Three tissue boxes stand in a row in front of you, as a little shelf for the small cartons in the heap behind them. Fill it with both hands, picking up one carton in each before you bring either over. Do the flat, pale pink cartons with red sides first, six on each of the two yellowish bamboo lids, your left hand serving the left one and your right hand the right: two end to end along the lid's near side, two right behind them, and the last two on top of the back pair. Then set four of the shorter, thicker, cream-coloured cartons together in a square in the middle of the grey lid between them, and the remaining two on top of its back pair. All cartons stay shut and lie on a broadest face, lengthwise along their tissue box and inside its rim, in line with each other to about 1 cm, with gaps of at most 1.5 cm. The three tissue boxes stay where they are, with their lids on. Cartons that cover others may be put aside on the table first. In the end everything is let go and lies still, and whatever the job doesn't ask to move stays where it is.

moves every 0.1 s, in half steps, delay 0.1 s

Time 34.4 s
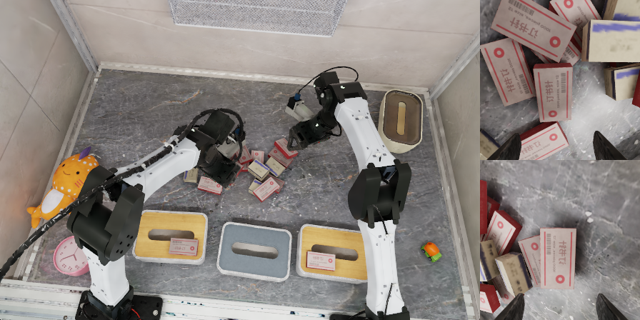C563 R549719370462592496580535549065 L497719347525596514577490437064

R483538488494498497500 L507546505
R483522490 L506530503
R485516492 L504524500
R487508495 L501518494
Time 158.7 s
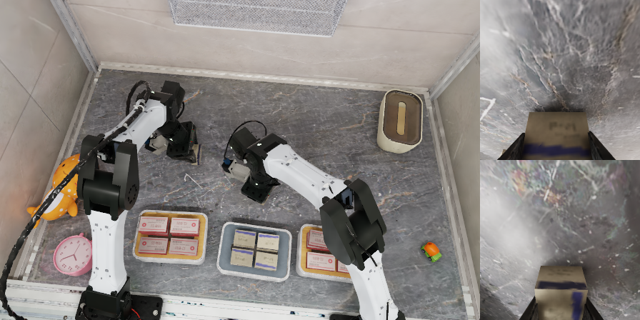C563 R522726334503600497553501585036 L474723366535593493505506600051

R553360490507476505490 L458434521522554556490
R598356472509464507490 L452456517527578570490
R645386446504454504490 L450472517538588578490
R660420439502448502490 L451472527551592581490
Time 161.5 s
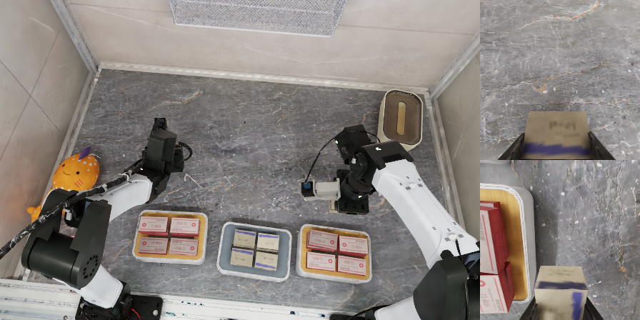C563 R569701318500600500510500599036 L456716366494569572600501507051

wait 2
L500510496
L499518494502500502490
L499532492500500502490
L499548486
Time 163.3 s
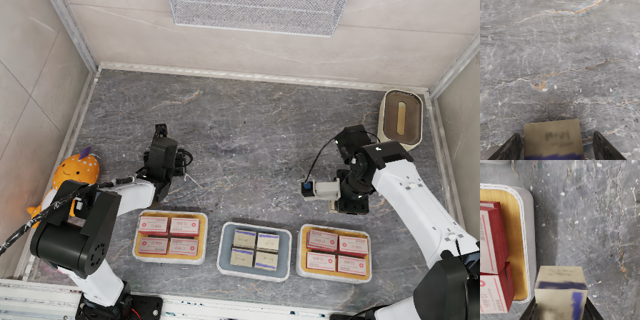C563 R569701318500600500510500599036 L455724366493567574600501508064

L501522486494502501500
L503510494
L499494474490502501500
L495486452480502504500
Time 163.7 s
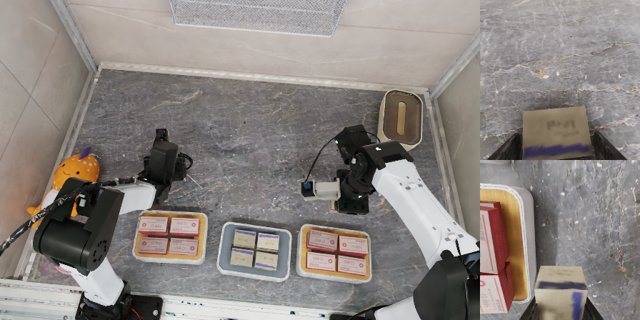C563 R569701318500600500510500599036 L455727364493569572600502508064

L493470434468502505500
L497454430460502502500
L501452448446502500524
L503454468433500497524
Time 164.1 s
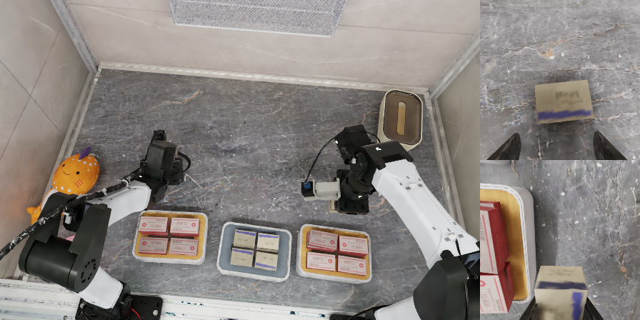C563 R569701318500600500510500599036 L454721357493579560600504507076

L497466474421498496512
L488488465409496498500
L484504463407498498500
L488500467409498496500
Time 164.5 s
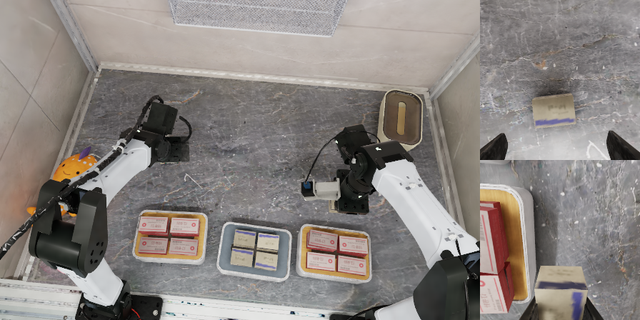C563 R569701319500600500510500599036 L456713364495594534600503507088

L494490485427500494500
L500484496443502494500
L497488476459504496500
L496492460470504497500
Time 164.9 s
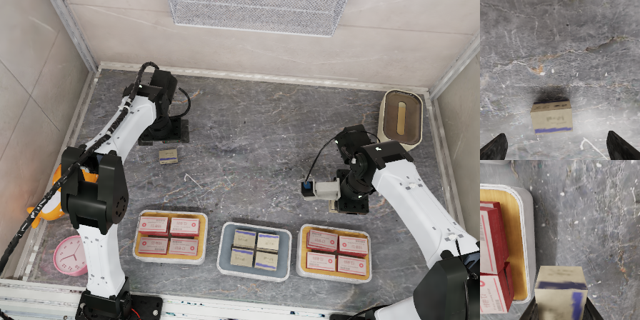C563 R569701319500600500510500599036 L456712371498599511600501508088

L493494452476504501500
L492492467484502500500
L494492477488502501500
L494492483492502501500
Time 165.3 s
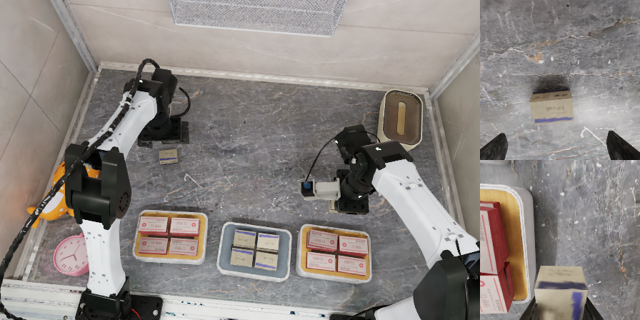C563 R569701319500600500510500599036 L456712367499600504600501507088

L495492486494502501500
L497496490
L498496496
hold
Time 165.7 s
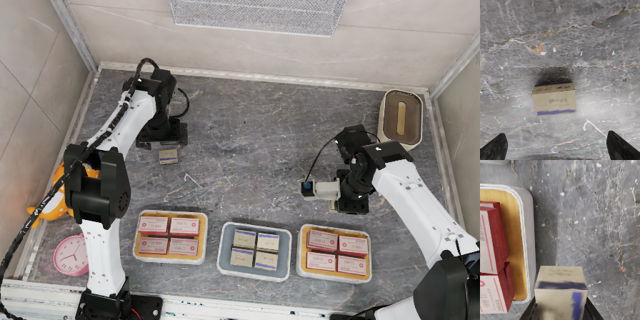C563 R569701319500600500510500599036 L455712365498600501600502506088

hold
hold
hold
L498510502502496500491
L498520502504494502491
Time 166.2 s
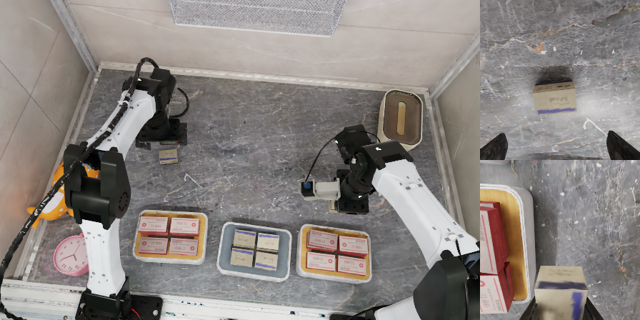C563 R569701319500600500510500599036 L455712365498600501600502506084

L496540500502490502495
L496556496500486500500
L498558500502486500500
L498560502502486498500
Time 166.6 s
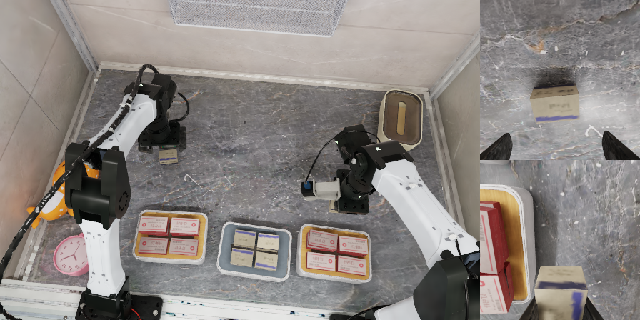C563 R569701319500600500510500599036 L455718364498600500600502510080

L499556506502488500500
L499552506502490500500
L501542506500494500500
L500532502
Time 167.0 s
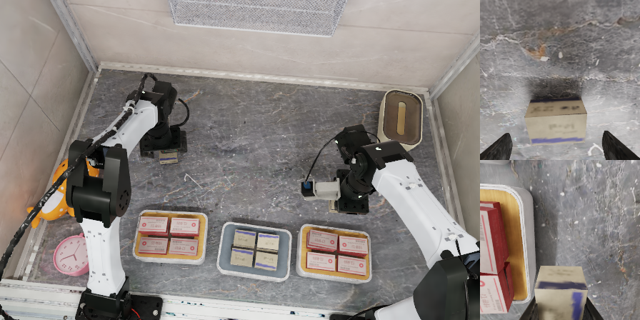C563 R569701319500600500510500599036 L455723365498600501599501513080

L500524500
L500520498
L498518496
L497518494
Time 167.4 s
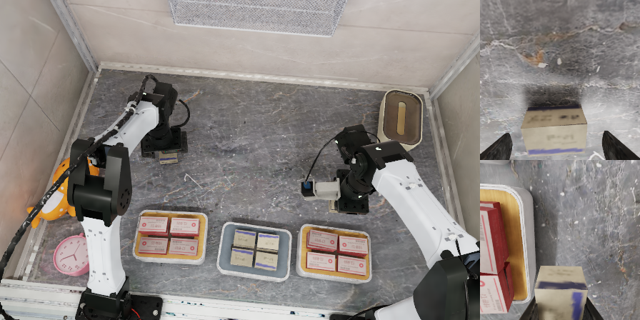C563 R569701319500600500510500599036 L455724366499600502599501513080

L497518494498496500485
L499518492498496500485
L499516494498496500492
L500510498
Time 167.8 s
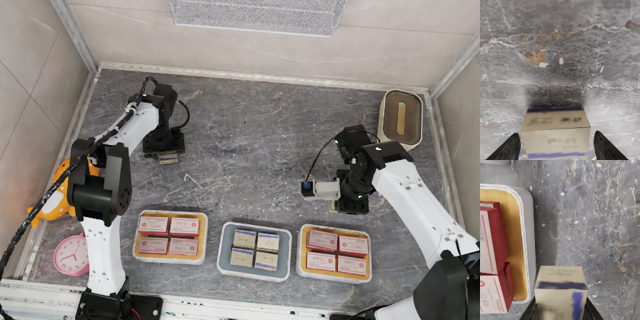C563 R569701319500600500510500599036 L455726365499600501599501514065

L500504500
hold
L500500498500500500470
L500498500500500500470
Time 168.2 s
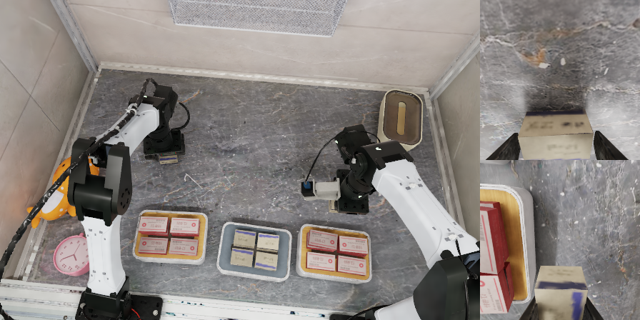C563 R569701319500600500510500599036 L455727365499600501599501515051

L500498500500500500484
L500498500500500500484
L500498500500502500484
L499480488496502500490
L496462478490500503490
L502422484494502501490
L512382495502504500490
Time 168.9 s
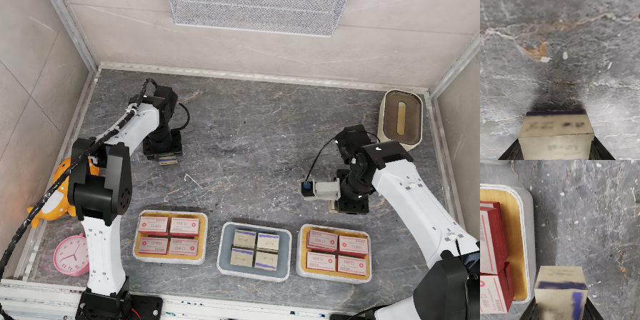C563 R569701319500600500510500599036 L454725363498600497599503515051

L547372473508512499490
L578372439508516499490
L610396402504522500490
L623424386502524500490
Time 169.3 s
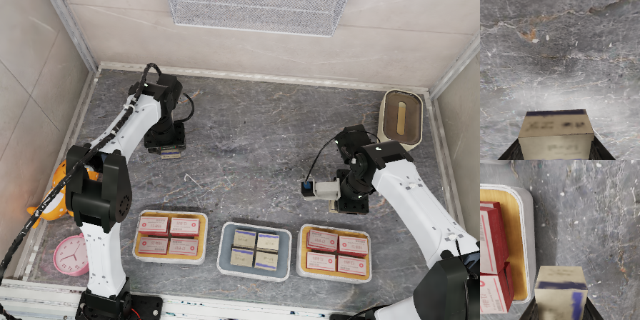C563 R569701319500600500510500599036 L464709359499600502600501508051

L618458381498520500490
L613472388498516500490
L613474394500512500490
L616470395502512498490
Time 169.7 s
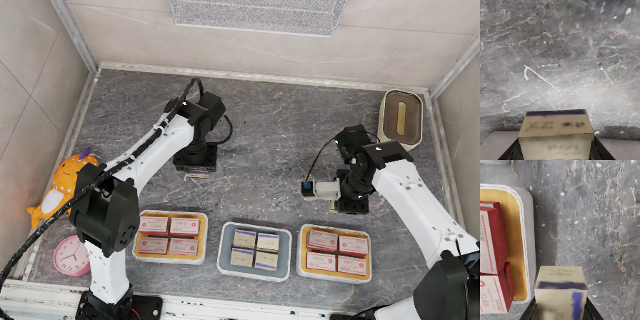C563 R569701319500600500510500599036 L485706340498600499600502494051

L599464407504508498490
L580462421504504498490
L541464453
L518464480506496495490
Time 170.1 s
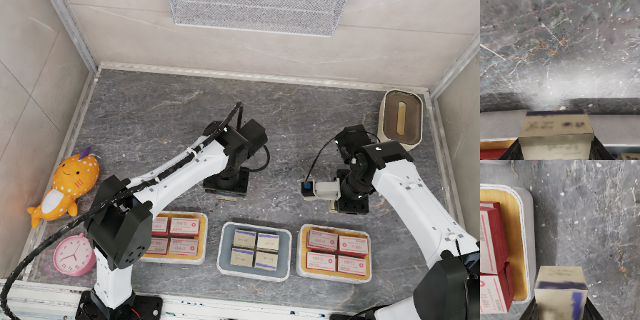C563 R569701319500600500510500599036 L501705326497600498599503486051

L502466498506494495490
L500466500506496495490
L500466500506498495490
L500466502506500495490
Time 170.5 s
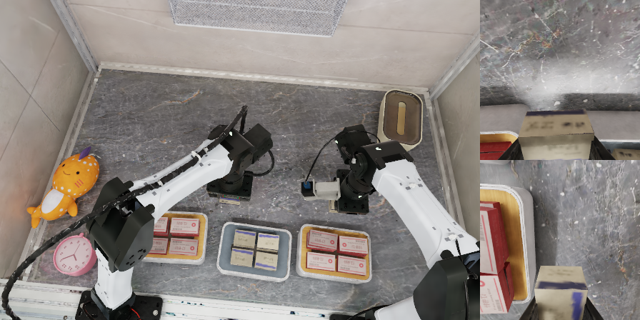C563 R569701319500600500510500599036 L501705326497600498599503489051

L502470502506500495490
L500480502
L500492500
hold
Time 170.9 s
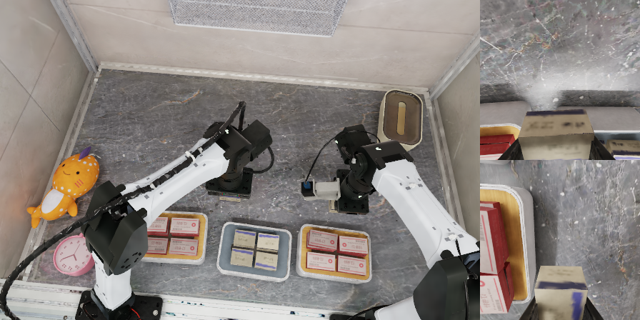C563 R569701319500600500510500599036 L501700326500600501599500489051

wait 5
L500504502
L500504502
L500504502
L500504500
hold
hold
L500504502
L500504502
hold
hold
L508496479502502502490
L514490458
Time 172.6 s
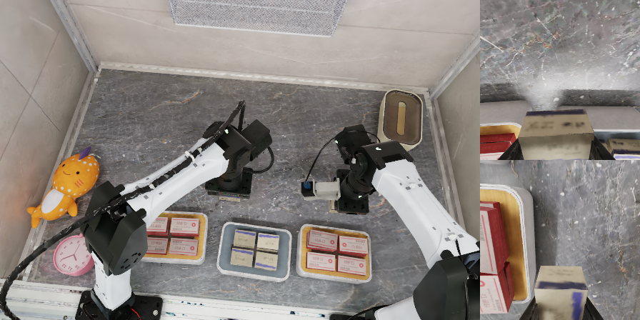C563 R569701319500600500510500599036 L501700326499600501599501489051

L526480423500504502490
L531470394500504500490
L526472389500502498490
L519480393498500498490
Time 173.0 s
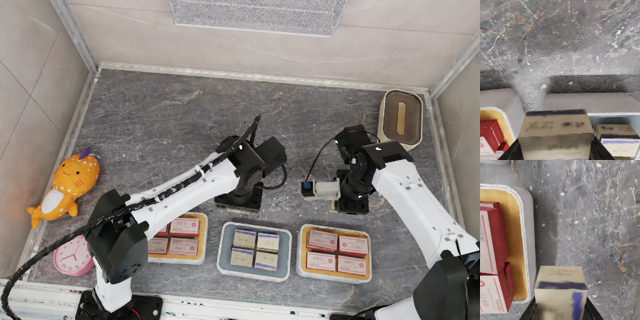C563 R569701319500600500510500599036 L508698313499600502599501484051

L508502421
L504518439
L500528462
L501526476
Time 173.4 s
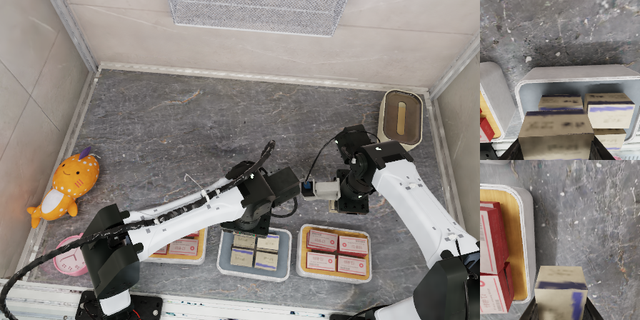C563 R569701319500600500510500599036 L509701302497600501599503484051

L501518486501498494490
L501510492501498494490
L501502492501500494490
L501496494501500494490
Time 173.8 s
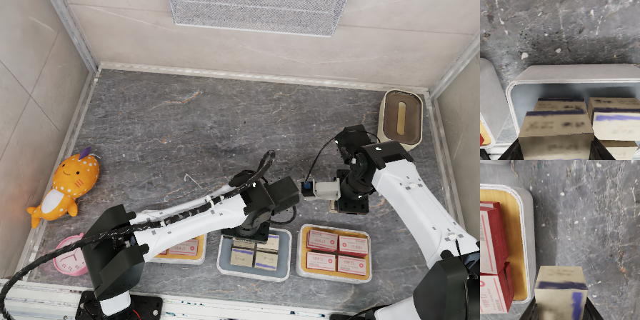C563 R569701319500600500510500599036 L510705301497600501599503485051

L499494492
L497492490
L495492490
L495492488
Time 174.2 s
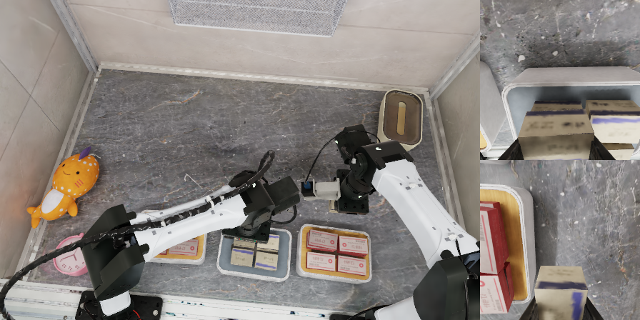C563 R569701319500600500510500599036 L510705302498600502599502485051

L495492488
L495492490
L497494494498500498514
L498498496498500500505
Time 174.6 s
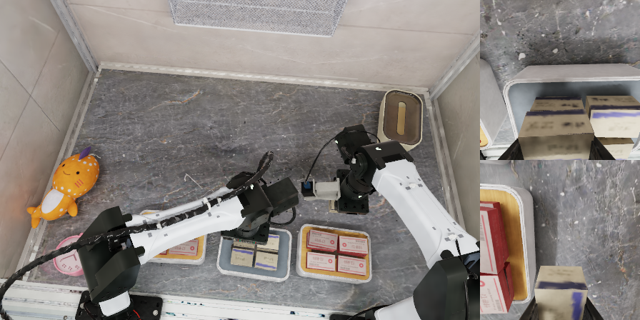C563 R569701319500600500510500599036 L510704301499600502599501485053

L498502496
L498502496
L498502496
hold
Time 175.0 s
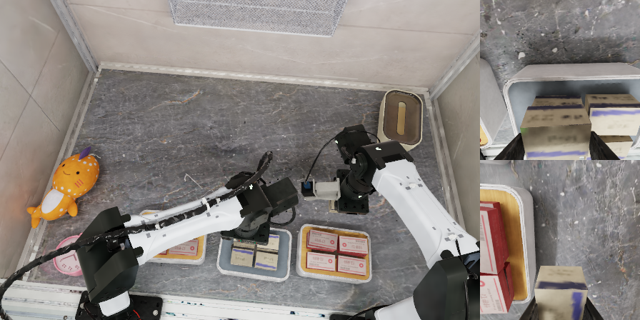C563 R569701319500600500510500599036 L510704301500600502599500485057

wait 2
L496478498500502504500
L494452497
R481496492 L485430512504524502500
R464494484 L475420529506546497500
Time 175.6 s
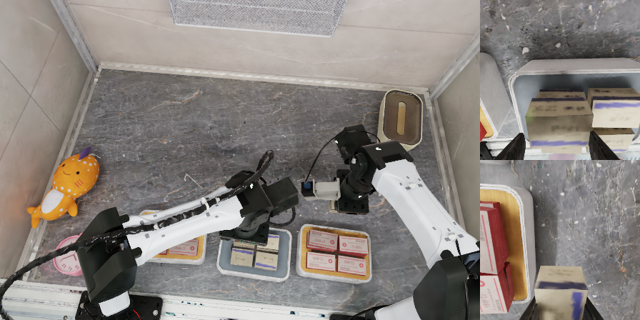C563 R569701319500600500510500599036 L509700300498600501599502483057

R430486467500502500490 L439450555504586500500
R407478456 L413478575504616502500
R385468442500508500490 L399506587502638504500
R374460435502512500490 L400524583502652504500
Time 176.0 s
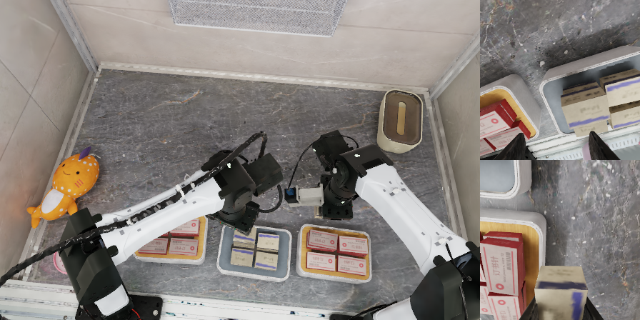C563 R555700312501600498507502600036 L497694309499600501583501445057

R371456437504516502490 L406530584502662500500
R371462441504518502490 L405530592504670496500
R396488453502520500490 L411526594505656493500
R418508462500520500490 L415522591505644493500
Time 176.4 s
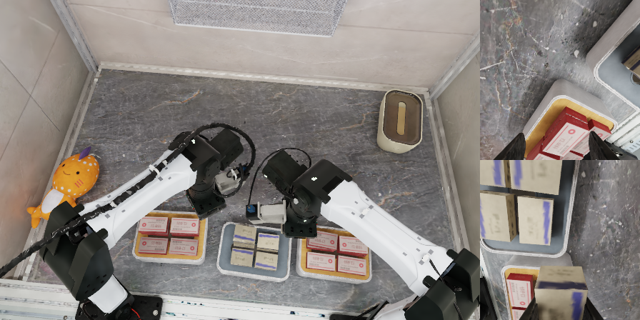C563 R532695302500600500507500600036 L481699321498600499535500406057

R447524475500518498490 L445516566505608493500
R461528490504514502490 L478510541505574493500
R472530499504510504490 L504508518504544496500
R482534502504506504490 L511506511502526496500
